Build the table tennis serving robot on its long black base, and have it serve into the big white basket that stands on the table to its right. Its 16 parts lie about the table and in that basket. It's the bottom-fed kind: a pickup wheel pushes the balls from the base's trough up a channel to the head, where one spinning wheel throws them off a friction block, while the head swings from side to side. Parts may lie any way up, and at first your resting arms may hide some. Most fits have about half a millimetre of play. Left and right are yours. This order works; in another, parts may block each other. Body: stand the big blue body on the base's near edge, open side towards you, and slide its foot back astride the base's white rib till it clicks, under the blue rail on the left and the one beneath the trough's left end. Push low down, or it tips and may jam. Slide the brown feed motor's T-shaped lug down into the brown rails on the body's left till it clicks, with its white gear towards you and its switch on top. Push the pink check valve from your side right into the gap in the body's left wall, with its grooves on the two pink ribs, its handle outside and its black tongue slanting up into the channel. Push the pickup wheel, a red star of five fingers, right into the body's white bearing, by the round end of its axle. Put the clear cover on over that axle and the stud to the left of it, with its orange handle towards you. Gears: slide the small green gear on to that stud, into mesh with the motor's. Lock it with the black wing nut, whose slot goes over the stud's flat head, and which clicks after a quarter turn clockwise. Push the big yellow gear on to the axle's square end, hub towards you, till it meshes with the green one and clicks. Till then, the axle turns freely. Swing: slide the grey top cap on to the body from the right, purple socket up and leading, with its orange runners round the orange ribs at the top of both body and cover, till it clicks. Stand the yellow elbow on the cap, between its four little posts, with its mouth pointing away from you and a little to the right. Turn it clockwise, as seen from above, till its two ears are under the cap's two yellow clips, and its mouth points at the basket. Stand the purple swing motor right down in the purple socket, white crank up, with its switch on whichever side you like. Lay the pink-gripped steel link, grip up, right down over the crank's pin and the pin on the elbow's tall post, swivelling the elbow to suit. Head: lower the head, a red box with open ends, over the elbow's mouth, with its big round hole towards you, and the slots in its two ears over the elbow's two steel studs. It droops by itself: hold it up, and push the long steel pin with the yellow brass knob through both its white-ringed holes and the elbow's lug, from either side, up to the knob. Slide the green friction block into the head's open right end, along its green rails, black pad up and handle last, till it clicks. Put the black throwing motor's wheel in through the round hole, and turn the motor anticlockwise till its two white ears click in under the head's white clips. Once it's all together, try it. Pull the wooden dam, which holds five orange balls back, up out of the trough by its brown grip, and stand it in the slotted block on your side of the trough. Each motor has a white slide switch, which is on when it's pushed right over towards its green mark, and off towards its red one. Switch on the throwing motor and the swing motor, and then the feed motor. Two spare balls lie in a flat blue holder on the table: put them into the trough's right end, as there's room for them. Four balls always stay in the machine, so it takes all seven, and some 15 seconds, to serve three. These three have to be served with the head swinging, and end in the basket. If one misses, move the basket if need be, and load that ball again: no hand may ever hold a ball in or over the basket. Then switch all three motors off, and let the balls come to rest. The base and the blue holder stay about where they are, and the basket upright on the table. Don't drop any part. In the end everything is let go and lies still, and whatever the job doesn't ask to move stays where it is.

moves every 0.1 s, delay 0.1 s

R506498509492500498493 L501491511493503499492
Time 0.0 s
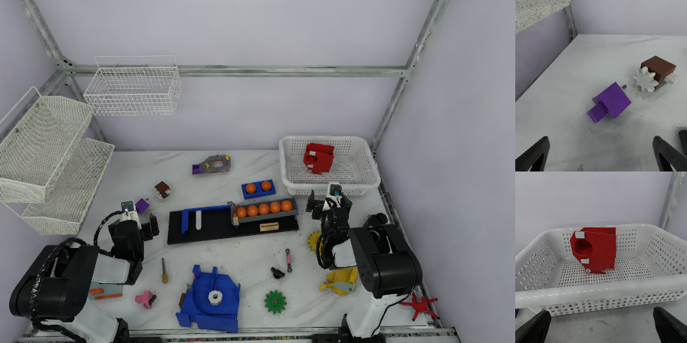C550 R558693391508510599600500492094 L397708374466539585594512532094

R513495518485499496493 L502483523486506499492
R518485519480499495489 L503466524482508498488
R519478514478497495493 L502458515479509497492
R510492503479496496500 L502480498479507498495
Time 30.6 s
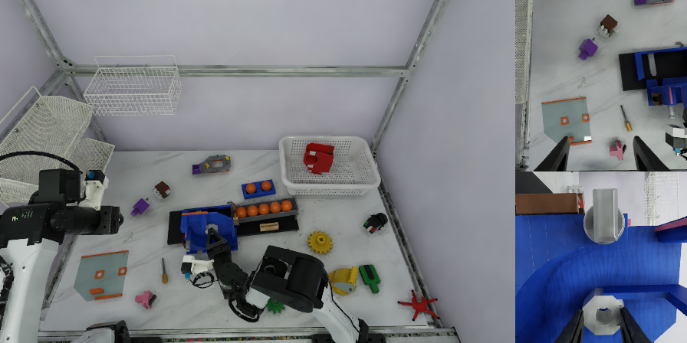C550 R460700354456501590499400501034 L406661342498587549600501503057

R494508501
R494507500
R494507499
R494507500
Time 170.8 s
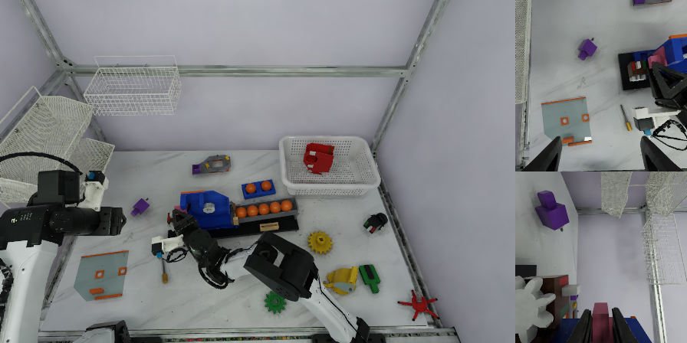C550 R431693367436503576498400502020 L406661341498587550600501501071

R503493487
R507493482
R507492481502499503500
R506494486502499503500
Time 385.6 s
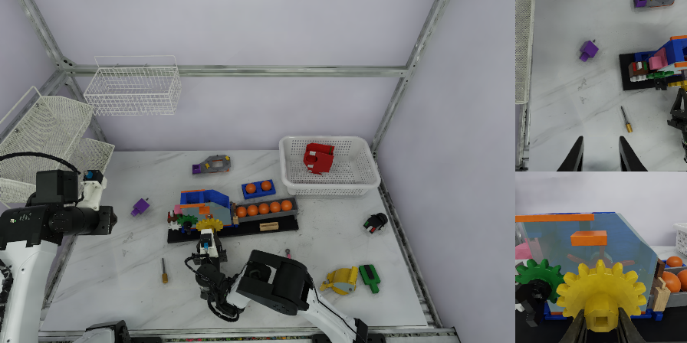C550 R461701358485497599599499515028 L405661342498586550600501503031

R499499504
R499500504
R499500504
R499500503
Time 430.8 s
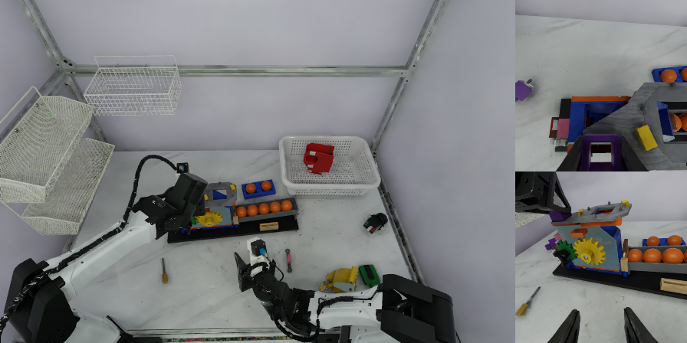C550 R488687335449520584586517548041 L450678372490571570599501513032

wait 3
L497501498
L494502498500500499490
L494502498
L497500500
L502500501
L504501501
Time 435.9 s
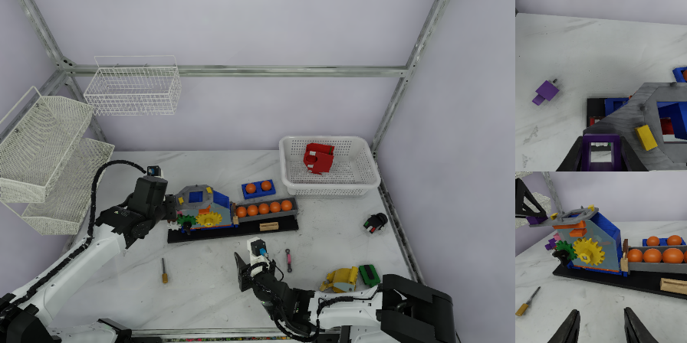C550 R488687335449520584586517548041 L431679369492571570599500511032

L488499497499496501490
L488499497499496501490
L488499497499496501490
L488499497499496501490
L488499497499496501490
L488499497499496501490
L488499497499496501490
L488499497499496501490
L488499497499496501490
L491499497499497501490
L494499498500498501490
L495499498
L497500499500499500490
L500500500500500500490
L501500500
L501500500500500500515
L501500500500500500515
L501500500500500500514
hold
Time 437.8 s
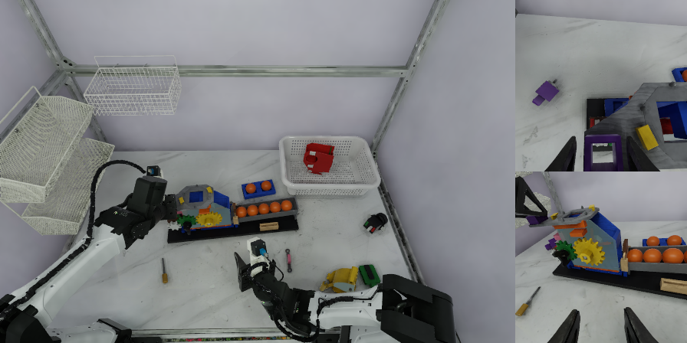C550 R488687335449520584586517548041 L431678369493571571599499511045

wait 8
L499493496500499500500
L498485492501498500500
L498480487
L500473484503499499500
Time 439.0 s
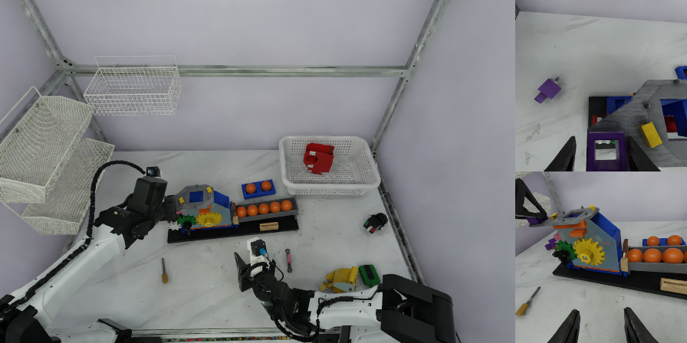C550 R488687335449520584586517548041 L430679368491572569599501512045

L501474485503500498500
L501480487
L501486489
L503489490500501500500
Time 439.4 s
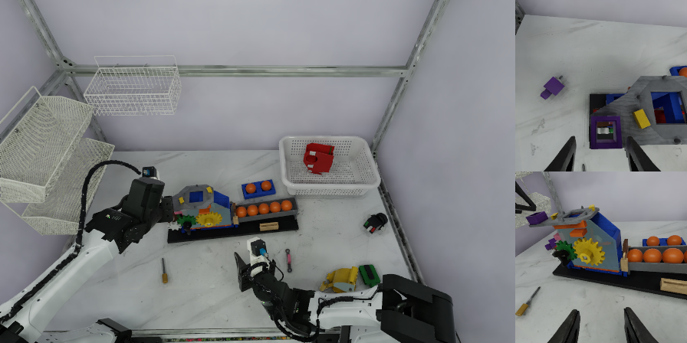C550 R488687335449520584586517548041 L431674364492571570599500512045

L503487490
L502486493
L501486496
L500487498
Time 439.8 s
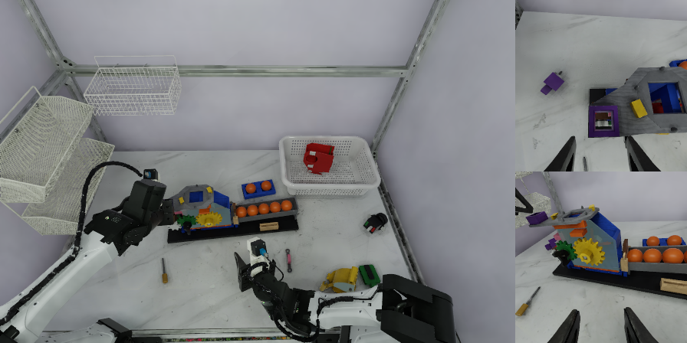C550 R488687335449520584586517548041 L431674362492572569599501511045

L500488499
L501488499
L501488499
L501488499
L501488499
L501488499
L501489499
L500493500
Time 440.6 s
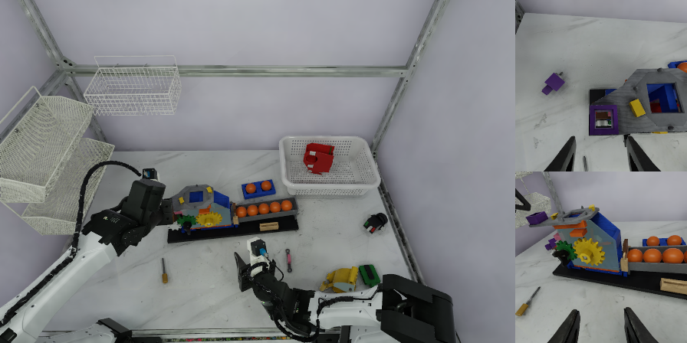C550 R488687335449520584586517548041 L432672361492571570599500511045

L500497500
hold
hold
R493495500496492499492
R486490499492485499492
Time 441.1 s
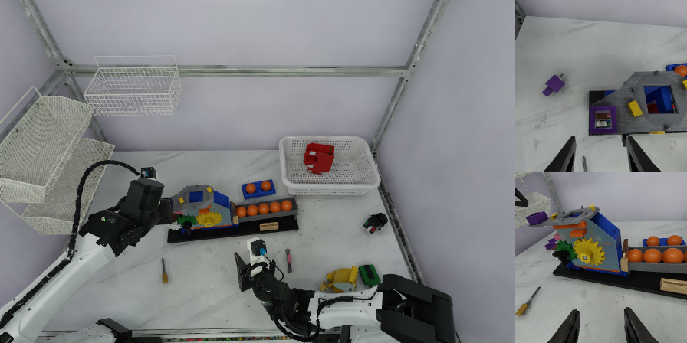C550 R488688335449521583586517549038 L432671361492570570599500511045

R478484506490479500487
R472483509489474500491
R472489511488471499487
R473492508488468499492
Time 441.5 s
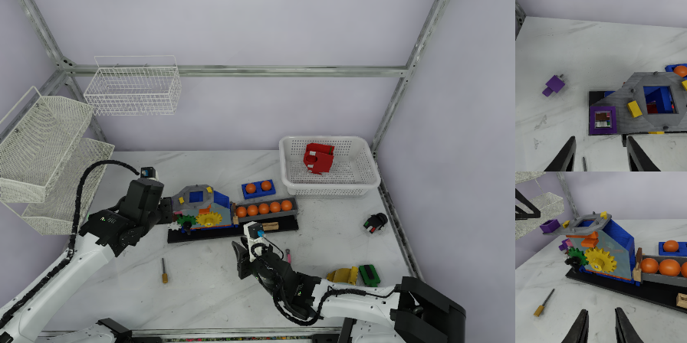C550 R483681341438524574578524558023 L432671361492570571599500511045

R472492509489466500488
R471491511489465502492
R472493516491466504491
R473494519492468506500
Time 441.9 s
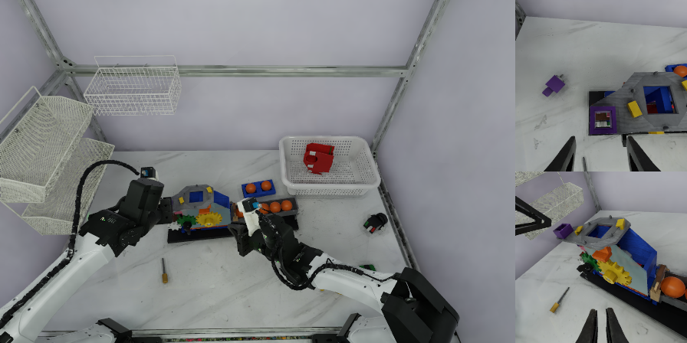C550 R477676353420530552560534572005 L432671361492570571599500511045

R477496515494472506500
R483497517496474507500
R490496520497475508500
R494497524498476509500
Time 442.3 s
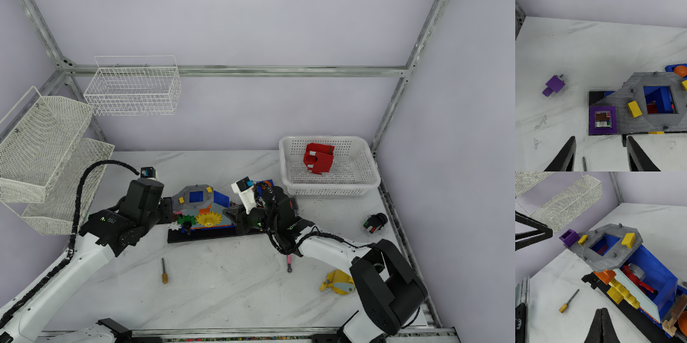C550 R472677362411528535544542579000 L432671361492570571599500511045

R497498525499477510500
R496499518500478510500
R496497513501480510500
R497496509502483509500
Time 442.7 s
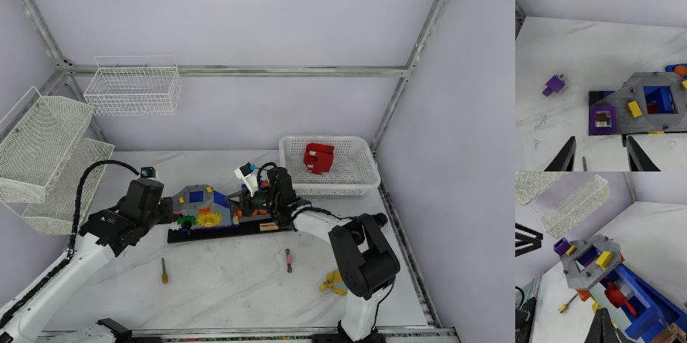C550 R473679374404522519528549583000 L432671361492570571599500511045

R497495506502485508500
R493495502502488506500
R491496498502491504500
R489498496502493503500
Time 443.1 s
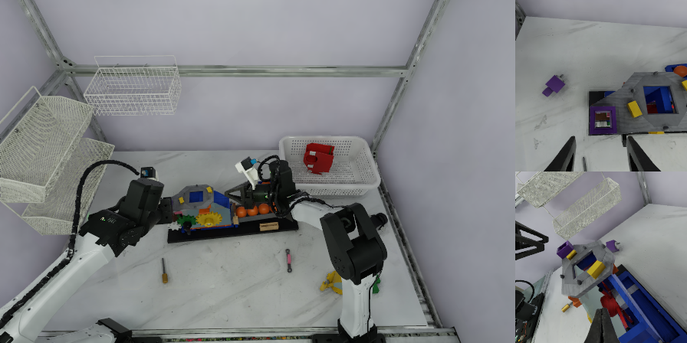C550 R472679378402516510517550585000 L432671361492570571599500511045

R490499497501494502500
R488500498501495502500
R487501497500495502500
R488502496500495502500
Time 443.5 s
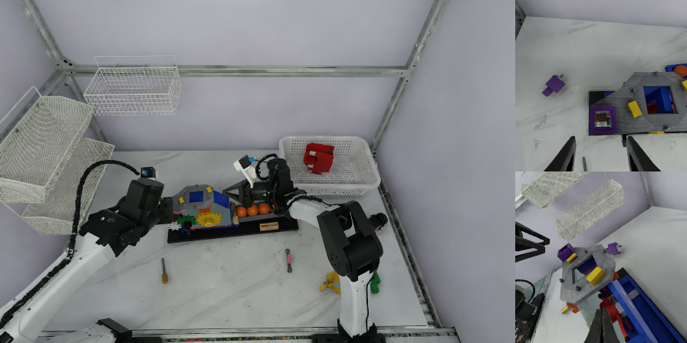C550 R470679379401514508514549586000 L432671361492570571599500511045

R491501496499496502500
R494500496499496501500
R495499495499496501500
R496499495499496501500
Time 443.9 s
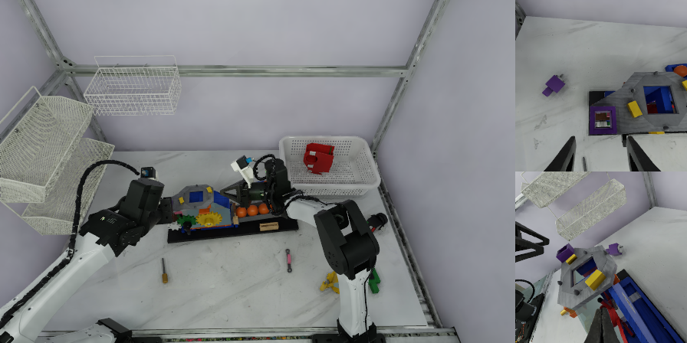C550 R468679380401514507513549586000 L432671361492570571599500511045

R496501495499496501500
R496502495499497501500
R496502495499497501500
R496502495499497500500
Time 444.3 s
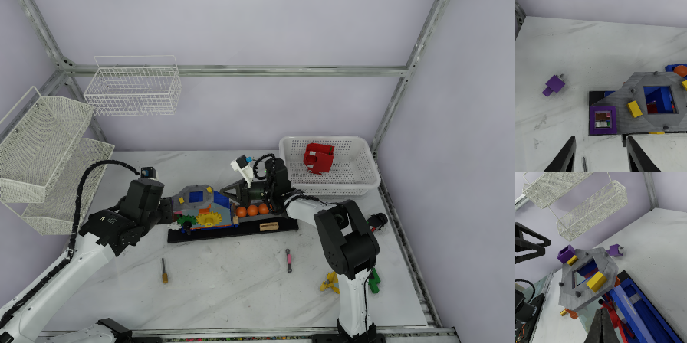C550 R468679380401513507512548587000 L432671361492570571599500511045

R497503495498497500500
R497503495498497500500
R496503495498497500500
R496503495498497500500
R497503495498497500500
R497503495498497500500
R496503495498497500500
R496503495498497500500
R497503495498497500500
R497503495498497500500
R496503495498497500500
R496503495498497500500
R497503495498497500500
R497503495498497500500
R496503495498497500500
R496503495498497500500
R496503495498497500500
R496503495498497500500
R497503495498497500500
R497503495498497500500
R498502496
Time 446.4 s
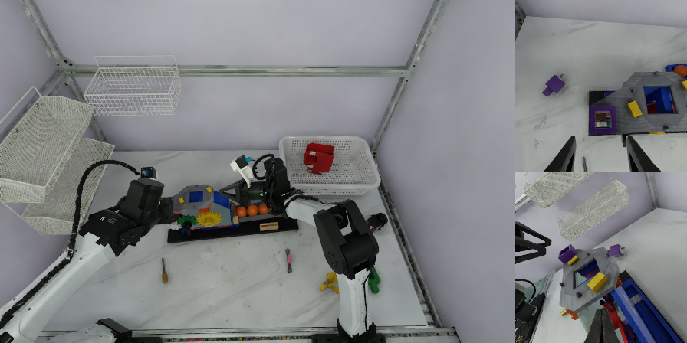C550 R468679379401513506511548587000 L432671361492570571599500511045

R499501497
R499501497
R499501498
R499502498
R499502498
R499502497
R499502497
R499502498
R499502497
R499502497
R499502497
R499502497
R499502498
R499502498
R500502499
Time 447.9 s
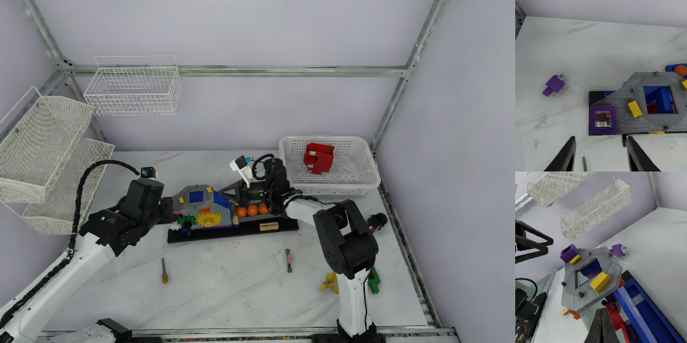C550 R467679379401513504510549587000 L432671361492570571599500511045

R500502499
R496502499
R492502498
R489502498
R488502499
R492501502
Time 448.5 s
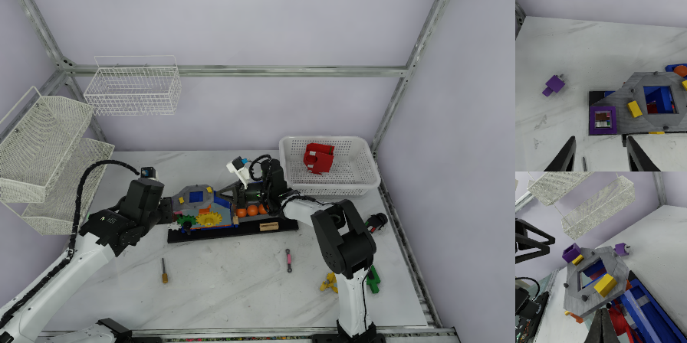C550 R464679377401513502508550586000 L432671361492570571599500511045

R493501503500502500500
R492501504
R491501503
R488502503
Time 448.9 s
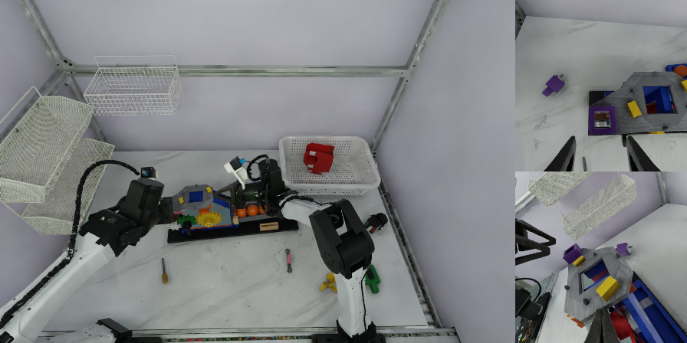C550 R464679377401512502508551586000 L432671361492570571599500511045

R486501501502502501500
R485501501502502501500
R488501501502502501500
R492500502
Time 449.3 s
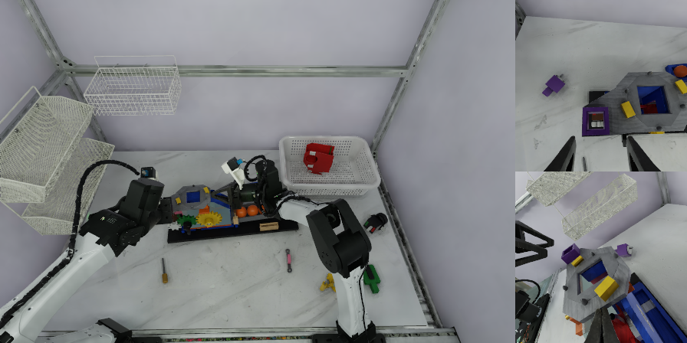C550 R461680377401512502508550586000 L432671361492570571599500511045

R495500502
R495499502
R495500502502502500500
R495500502502502500500
R495500502502502500500
R495500502502502500500
R495500502502502500500
R495500502
R495500501
R495499501
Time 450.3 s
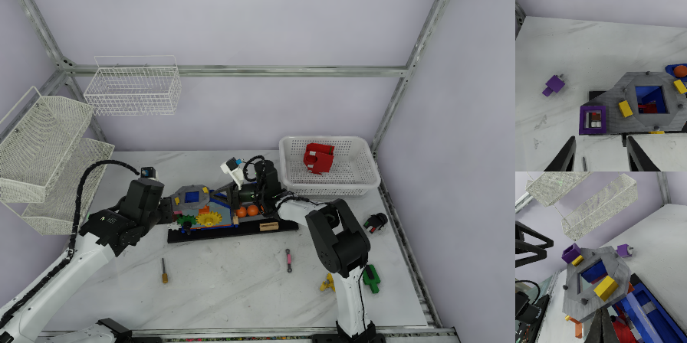C550 R461680377401512502508551586000 L432671361492570571599500511046

R495499501
R496499501
R496499501
R495499500
R499500500
R501500500500500500500
R504500500
R504500500
R504500501
R503500501
R504500501
R504500501
R503500501
R503500501
R504500501
R504500501
R504500501
R503500501
R504500501
R503500501
R510500501
R517499501
R522499501
R525498499
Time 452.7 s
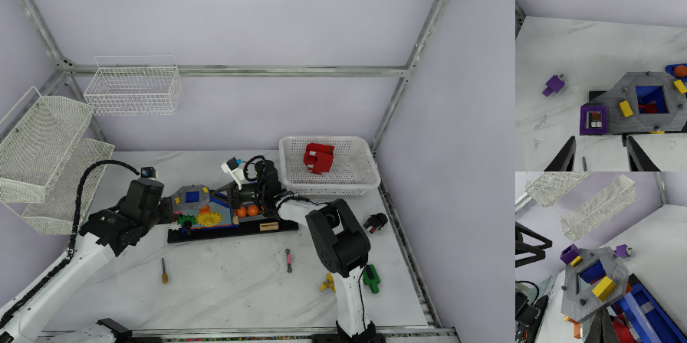C550 R462680377401513503509551586000 L432671361492570571599500511046

R525495498
R520491496
R517488494502497501500
R517486492502497501500
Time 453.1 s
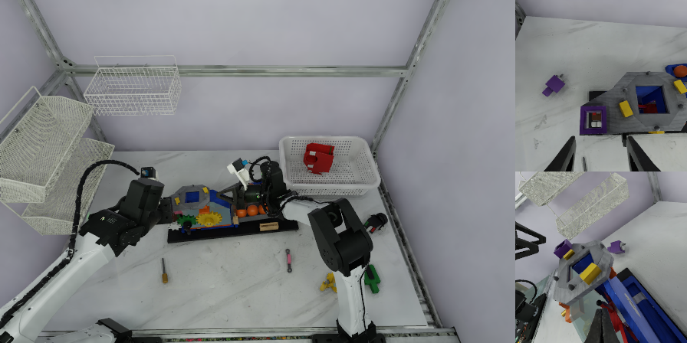C550 R465682379401513505511552585000 L432671361492570571599500511046

R519487492501497501500
R521488493
R520489493
R516490493
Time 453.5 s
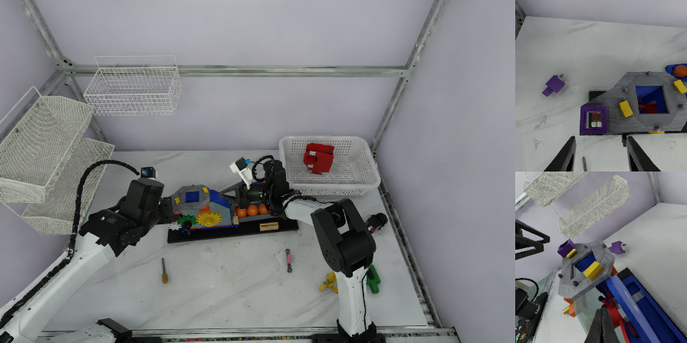C550 R468681379401513504510551585000 L432671361492570571599500511046

R513491492
R511491492
R511491492
R511491492
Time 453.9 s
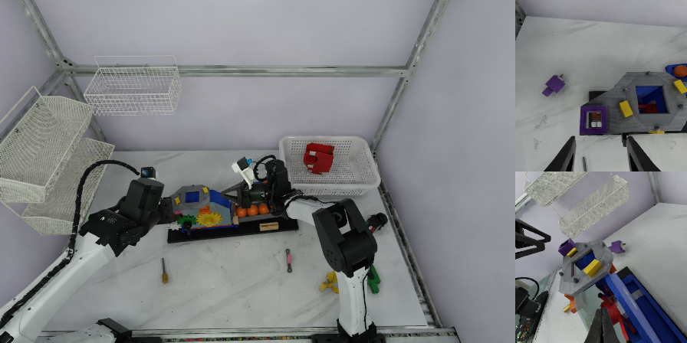C550 R469681379401513504510551585000 L432671361492570571599500511046

R511491492
R510491493
R510490493
R509490495
R507493495
R507495495
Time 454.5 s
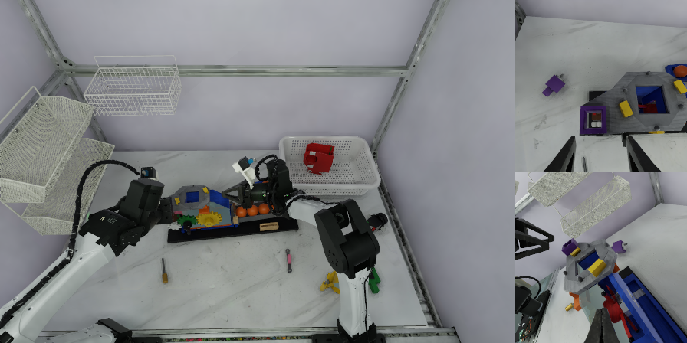C550 R470680378401512503509551586000 L432671361492570571599500511046

R507495496
R507495496
R507495496
R507495496
R507495496
R507495496
R507495496
R506495497
R503496498
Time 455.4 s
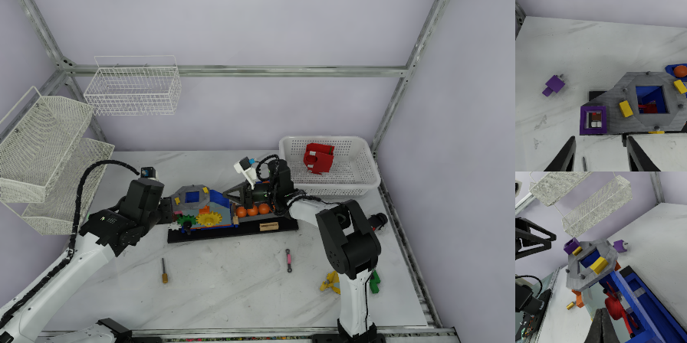C550 R471679378401512503509551586000 L432671361492570571599500511046

R501499498
R500502499
R500502499
hold
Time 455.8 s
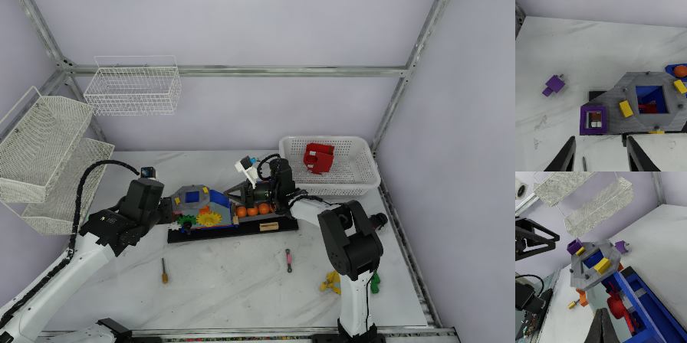C550 R472678377401512502508551586000 L432671361492570571599500511046

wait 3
R512493502500502499500 L512496499499505500500
R525486504500503499500 L524492499498510500500
R536478506500504498500 L534488498497515500500
R540477509500508497500 L539492501496518500500
R538482510498511494500 L540498503495520501500
